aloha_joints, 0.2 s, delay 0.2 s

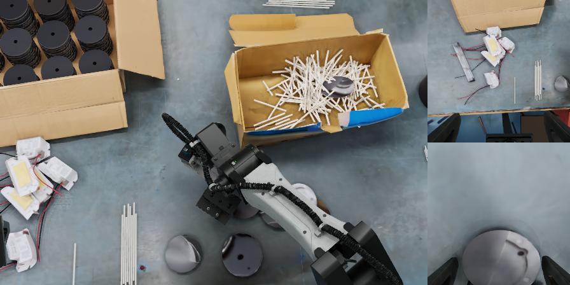R joints 36 133 105 -53 1 -18, 390 -25 17, 13 8 -99, 81 -59 6, 92. L joints 13 77 97 -85 6 12, 268 355 311, 44 -1 -90, 1 -100 2, 94. Camera 119 14 1071, 33 -1 -94, -4 -100 0
[0.233, 1.337, 1.697, -1.484, 0.113, 0.201, 1.00, 0.632, 2.329, 1.831, -0.916, 0.015, -0.311, 0.98]

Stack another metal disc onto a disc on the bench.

[0.233, 1.337, 1.697, -1.484, 0.113, 0.201, 1.00, 0.633, 2.316, 1.823, -0.899, 0.017, -0.308, 0.98]
